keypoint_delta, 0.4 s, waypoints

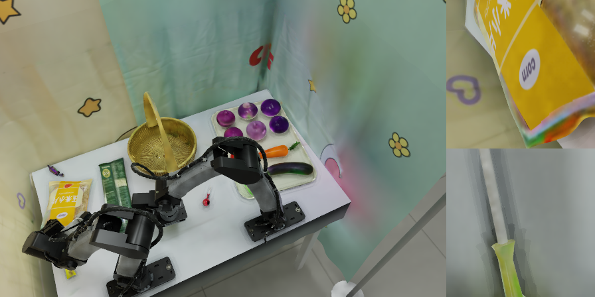R -180 1149 541, -6 98 16, 94 0 33, 44. L -525 1083 480, -49 55 68, 45 83 -34, 60. Camera 1164, -1 81 59, 100 1 0

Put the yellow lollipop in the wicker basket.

R500500500511500504488500496 L501500500497496502501503498
